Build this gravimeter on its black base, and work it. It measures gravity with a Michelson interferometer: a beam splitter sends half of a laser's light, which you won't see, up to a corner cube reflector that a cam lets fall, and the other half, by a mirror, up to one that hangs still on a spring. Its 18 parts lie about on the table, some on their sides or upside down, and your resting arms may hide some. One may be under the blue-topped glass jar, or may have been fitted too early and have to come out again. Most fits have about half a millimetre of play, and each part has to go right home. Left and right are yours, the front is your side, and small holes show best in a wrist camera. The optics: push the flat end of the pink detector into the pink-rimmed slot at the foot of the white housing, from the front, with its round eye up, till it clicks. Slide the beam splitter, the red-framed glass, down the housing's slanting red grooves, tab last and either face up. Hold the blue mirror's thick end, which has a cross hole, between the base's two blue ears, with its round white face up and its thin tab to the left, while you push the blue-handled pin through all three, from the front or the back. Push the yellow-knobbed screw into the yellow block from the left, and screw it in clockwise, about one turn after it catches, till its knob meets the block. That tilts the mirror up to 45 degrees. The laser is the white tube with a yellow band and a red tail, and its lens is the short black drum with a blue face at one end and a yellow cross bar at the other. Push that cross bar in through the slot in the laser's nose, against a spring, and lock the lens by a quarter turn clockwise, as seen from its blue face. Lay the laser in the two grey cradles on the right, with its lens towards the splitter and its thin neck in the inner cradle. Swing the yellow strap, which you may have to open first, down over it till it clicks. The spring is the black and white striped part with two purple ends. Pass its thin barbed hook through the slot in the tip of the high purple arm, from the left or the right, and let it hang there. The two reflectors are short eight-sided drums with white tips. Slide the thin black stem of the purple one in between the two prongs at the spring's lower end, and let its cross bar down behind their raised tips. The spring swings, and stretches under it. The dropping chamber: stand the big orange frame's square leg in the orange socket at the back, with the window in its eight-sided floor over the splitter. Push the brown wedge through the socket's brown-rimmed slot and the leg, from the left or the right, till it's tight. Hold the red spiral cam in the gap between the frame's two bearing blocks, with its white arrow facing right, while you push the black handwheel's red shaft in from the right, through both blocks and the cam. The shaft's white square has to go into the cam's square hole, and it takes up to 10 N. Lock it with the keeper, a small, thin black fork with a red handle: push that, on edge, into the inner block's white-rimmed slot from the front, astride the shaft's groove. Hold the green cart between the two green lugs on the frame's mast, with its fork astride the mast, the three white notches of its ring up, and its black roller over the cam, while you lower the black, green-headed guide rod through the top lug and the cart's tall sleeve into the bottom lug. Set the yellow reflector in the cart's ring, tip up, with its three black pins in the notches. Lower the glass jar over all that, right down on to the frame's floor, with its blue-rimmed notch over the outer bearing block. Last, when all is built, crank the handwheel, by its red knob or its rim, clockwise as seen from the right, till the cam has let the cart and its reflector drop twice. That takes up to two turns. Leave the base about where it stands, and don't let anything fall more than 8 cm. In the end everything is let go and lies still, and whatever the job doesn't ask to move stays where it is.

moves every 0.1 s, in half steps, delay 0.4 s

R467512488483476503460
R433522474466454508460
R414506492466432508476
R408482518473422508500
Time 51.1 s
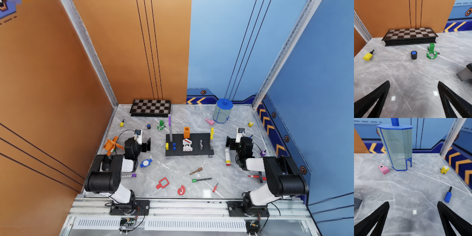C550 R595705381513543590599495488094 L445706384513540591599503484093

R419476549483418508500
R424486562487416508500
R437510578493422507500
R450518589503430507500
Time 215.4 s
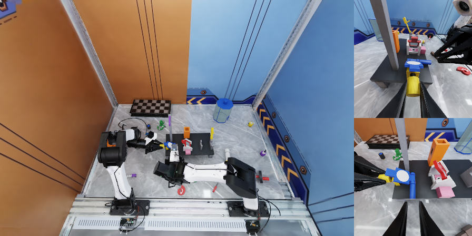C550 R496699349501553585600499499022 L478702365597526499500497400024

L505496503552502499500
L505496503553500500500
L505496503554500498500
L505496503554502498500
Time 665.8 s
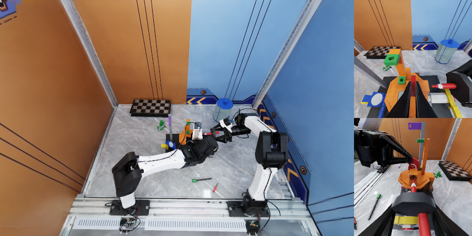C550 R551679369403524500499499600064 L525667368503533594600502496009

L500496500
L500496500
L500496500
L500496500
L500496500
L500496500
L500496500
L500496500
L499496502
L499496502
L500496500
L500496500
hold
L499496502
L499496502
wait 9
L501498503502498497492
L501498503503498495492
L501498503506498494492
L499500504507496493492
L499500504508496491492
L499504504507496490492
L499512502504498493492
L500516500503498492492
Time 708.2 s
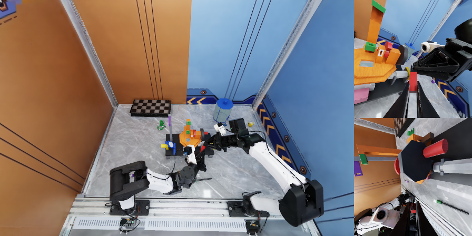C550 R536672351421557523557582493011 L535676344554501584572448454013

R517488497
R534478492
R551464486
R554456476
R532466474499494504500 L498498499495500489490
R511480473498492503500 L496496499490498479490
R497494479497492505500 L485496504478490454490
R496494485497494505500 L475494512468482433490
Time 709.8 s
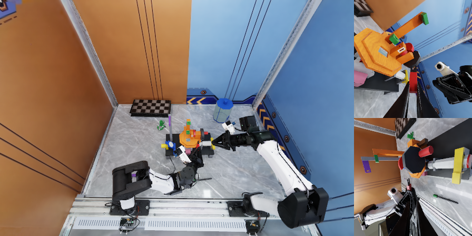C550 R546666349421557523557582493011 L529676347539499592541410482013

L494498534493492478490
L495502547496494488490
L496504541499496494490
L502506523
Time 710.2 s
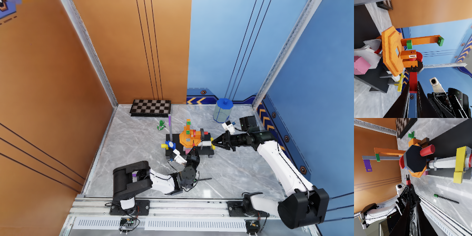C550 R545665348421557523557582493011 L525676349528500596508400497013

L507502507
L508498503
L505498503
L505498503
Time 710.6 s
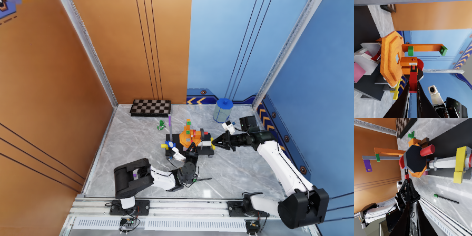C550 R545665348421556523557582493011 L523676355524500597502400499013

L505496503
L502498504
L499498504
hold
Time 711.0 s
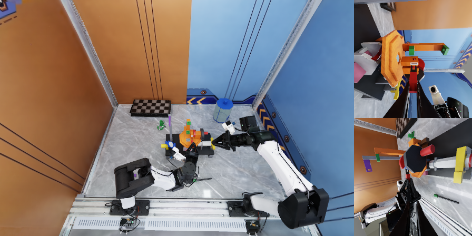C550 R545665348421556523557582493011 L523676355525500597503400499013

hold
hold
hold
L501500503500496500490
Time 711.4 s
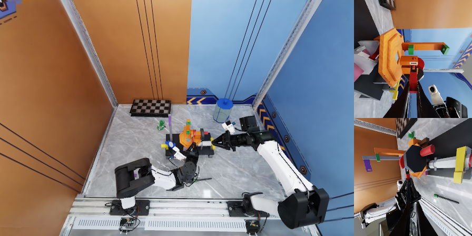C550 R545665348421556523557582493011 L524676355526500597501400499013

L501502506501494498490
L501500506501494498490
L498500503
L493496503
L492496502
L492496502
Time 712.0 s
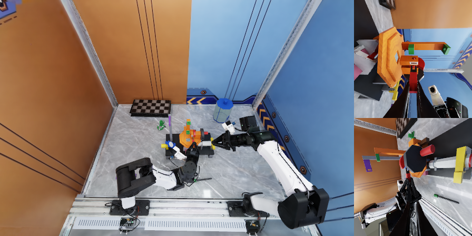C550 R545665348421556523557582493011 L525676356525499597501400499013

L492496502
L494498501
L496498502
hold
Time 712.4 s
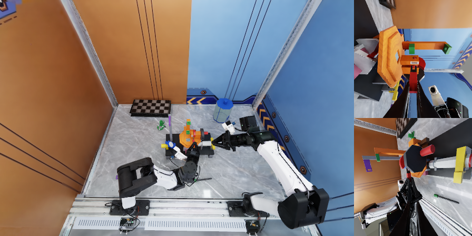C550 R545665348421556523557582493011 L525677356525499597500400499013

hold
hold
hold
L500498500
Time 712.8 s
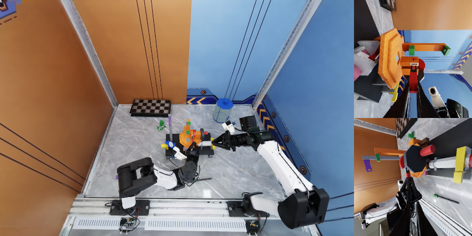C550 R545665348421556523557582493011 L524676356523499597500400499013

L499498502
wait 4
L500498500
L501498503
L501496503500498500490
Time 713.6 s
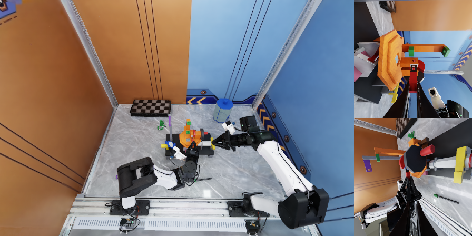C550 R545665348421556523557582493011 L524676357523499597500400499013

L501496503
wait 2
L501502503
hold
L501500506
L500500507
L499500512
L499500516
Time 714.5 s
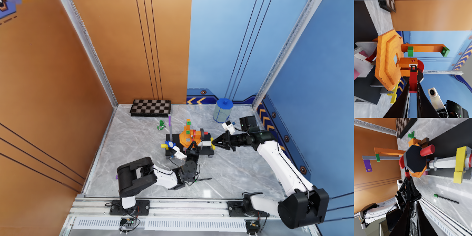C550 R545665348421556523557582493011 L524676357522499597500400499013

L501500520
L500498522
L503498517
L503498517
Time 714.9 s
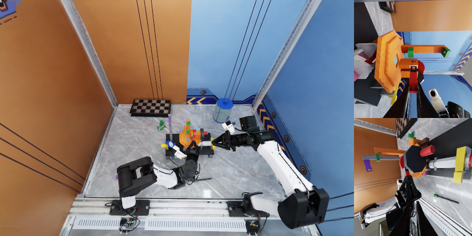C550 R545665348421556523557582493011 L524676358522499598501400499013

L504498519
L501498520
L502498516
L502498508
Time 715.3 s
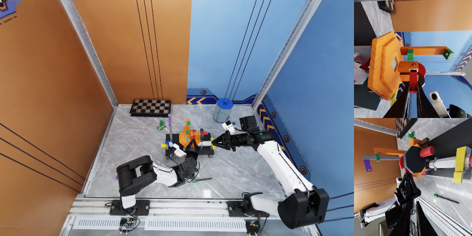C550 R545665348421557523557582493011 L524676360522500598502400499013

L501498506
L501498506
L501498506
L499498504
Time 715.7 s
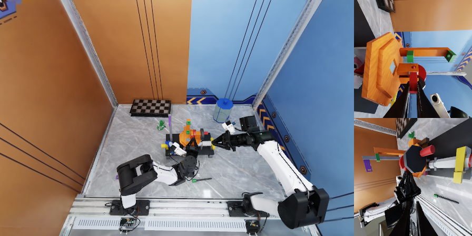C550 R545666348421557523557582493011 L524676362523500597502400499013

L499498504
L498498503
L498500503
L500500500500500500490
hold
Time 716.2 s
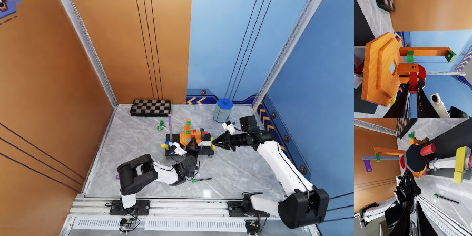C550 R545665348421557523557582493011 L524676362523500597502400499013

L499500497
hold
L495500504500498500490
L491500506500496500490
L488498511500494500490
L488498511500494500490
L483498515500492500490
L479498520500490500490
L478498522500490500490
L478498522500490500490
L479498520500490500490
L478498522500490500490
L478498522500490500490
L484498516500492500490
L488498511500494500490
L492500509
L495500504500498500490
L498500503
L501500498500500500490
L503500495
L503500495
L502500497
L503500495
L503500495
L502500497
L502500497
L502500497
L502500497
L502500497
L502500497
L502500497
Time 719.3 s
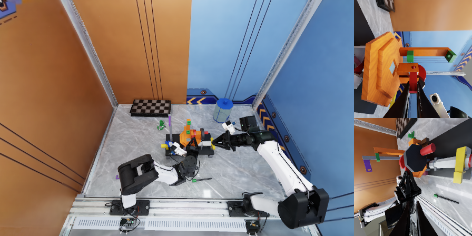C550 R545665348421557523557582493011 L524676362523499597501400499013

L502500497
L502500497
hold
L501500498500502500514
L500500500500502500509
L500500500500502500507
hold
L501504498
L501504498
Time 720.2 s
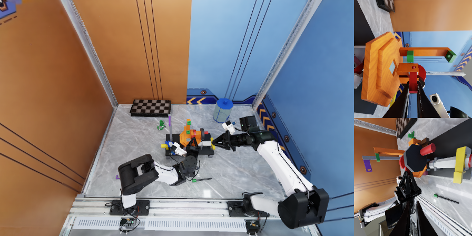C550 R545665348421557523557582493011 L524676362522499598501400499019

L499504497
L499504497
L498504499
L495504479
L490506457
L481502442499500512500
L477488434499498519500
R495510482499484480500 L468466437502498533500
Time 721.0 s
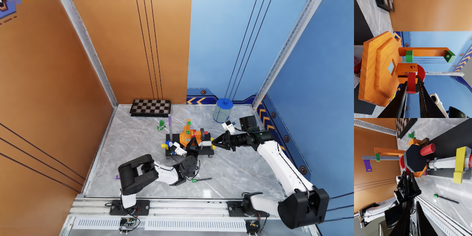C550 R545665348421557523557582493011 L524676362522499597500400499022

R490520464500466461500 L461450443504498544500
R479522457504450447500 L445428441508502546500
R471526457509438443500 L436416438510506546500
R471536454510432442525 L418410442513510538500
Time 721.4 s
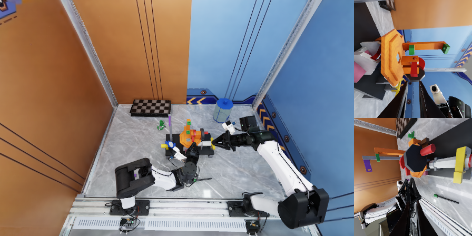C550 R546666348421557523557582493011 L524676353526501597506400499022

R473544455511430440525 L408410450515512532500
R475552454513428441514 L395412470521510519500
R479554457515426442500 L391414482525512510500
R481556461517426446500 L395414499538510501517
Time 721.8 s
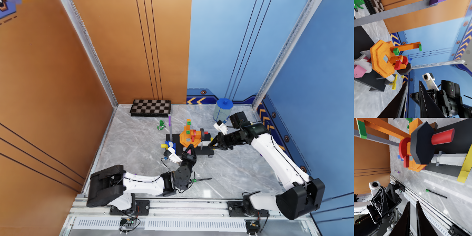C550 R540667343431572508573567514017 L517660343530499595519402493022

R483558464519424447500 L397408510547506495516
R485560466520424449500 L412410523558496503509
R485560468521422451500 L423406528565492510500
R485560473521422451500 L452434550561482531500
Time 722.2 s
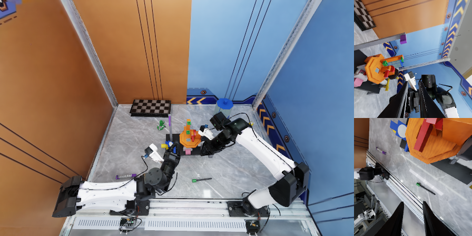C550 R532675336453588492576545548036 L498641338534488593517403481026

R485560476521420454500 L471460568554476549500
R482564476520420456500 L499494584539476560500
R482566476521420459500 L514522597525478567500
R482568476519424462500 L517534596515484563500
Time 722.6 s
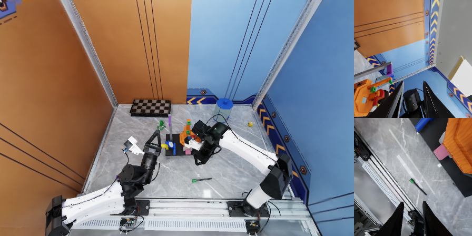C550 R527684330478597488557522579036 L478628344525463590518411459038

R485568476516430465500 L513534595512486561500
R495568472509442465500 L507532589509488554500
R504566469504454466500 L505536590507490551500
R511546481501470474500 L504554587503490550500
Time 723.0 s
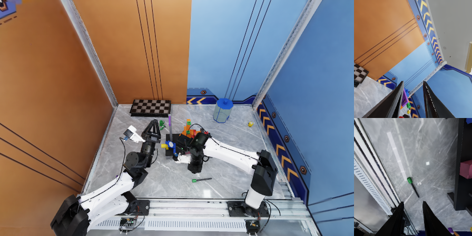C550 R522694324501600495522505597036 L475633362522461589552427455038

R516528491500484483500 L501566588498492549500
R516514498499492487500 L499574584495494547500
R516510498499496487500 L494578580493494546500
R517510497498498489500 L493584575493496543500
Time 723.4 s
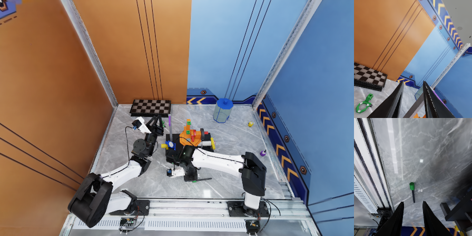C550 R518703318514599502493499600036 L476646380524472593575445464038

R517508497498498489500 L491592571491498542500
R517508497498500489500 L488600564489500541500
R515508496498500489500 L487604562489500541500
R513504495498500492500 L486608553488502540500
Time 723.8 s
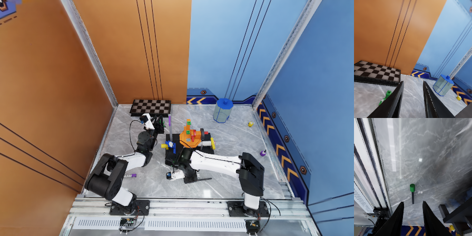C550 R518705318515599504488498599036 L475663394526488596589463472038

R508500496 L486612549486502539500
R505498496 L485610540487502534500
L484610535484502530500
L484602528485502526500
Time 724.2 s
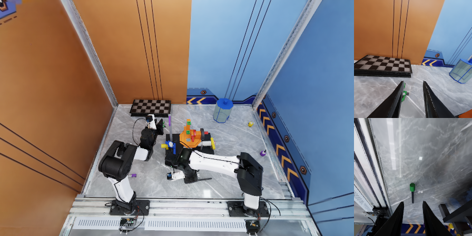C550 R519706318519598503488499599036 L473684404526505596595480476038

L483592522485502522500
L487556515494502513500
L491526510498502506500
L496504507
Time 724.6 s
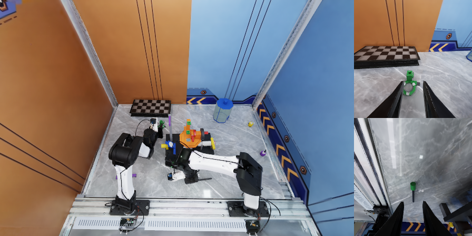C550 R520706318520598503488500599036 L471704409525521595597494476038

L496496507
L494496508
L494496508
L496496507
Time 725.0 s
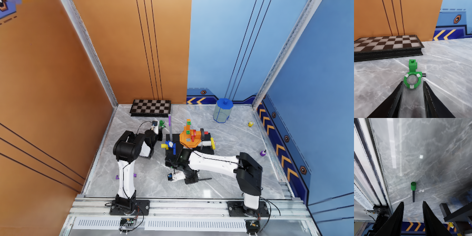C550 R520706318521598503487500599036 L469714410524528593597500475038

L498498503
hold
hold
hold
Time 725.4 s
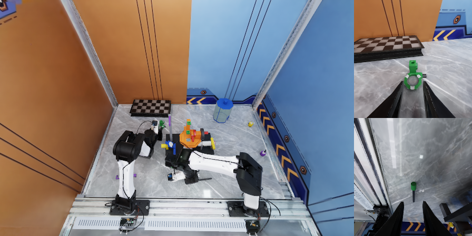C550 R520706318521598503487500599036 L469714411524528593597500475038

hold
hold
hold
hold
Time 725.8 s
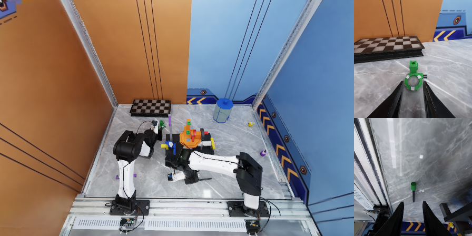C550 R520706318521598503488500599036 L469714411524527593597500475038

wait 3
L504508519498500499508
L508514534497500498508
L509516537497500498505
L507520529494500498500
L504522522493500500500
L505520521494500498500
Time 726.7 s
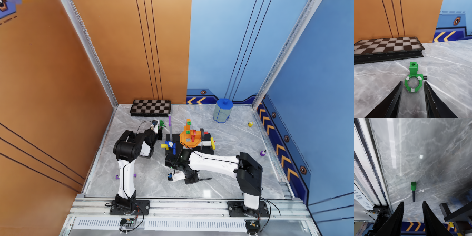C550 R520706318521598503488500599036 L469714413524526594597500475043

L504518515494500498500
L504516512494500498500
L504514512494500498500
L503514514
